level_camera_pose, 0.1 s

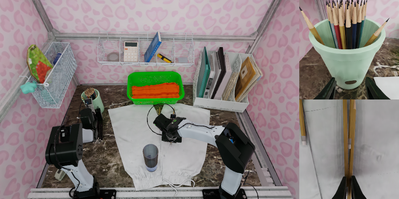R 117 838 417, 9 94 33, 99 -4 -14, 10. L -344 782 580, -20 33 92, 98 1 21, 49. Camera 876, -1 77 64, 100 1 0
R529710354509594533599496486010 L414695395480533592598501521049

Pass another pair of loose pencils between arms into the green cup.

R528705356506593537599500485000 L413697397478533592597500523050
